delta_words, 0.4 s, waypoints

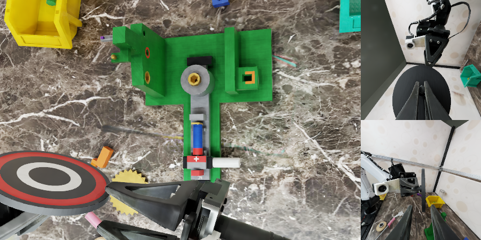R -172 337 -54, -94 -13 31, 33 -19 93, 35. L -248 333 -48, 95 -28 11, 26 96 12, 11. Camera 692, -31 95 8, 95 32 0

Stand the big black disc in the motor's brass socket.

R left 20 up 5 away 9 tipaway 1 cw 1 open 1 L right 0 tipaway 0 close 11
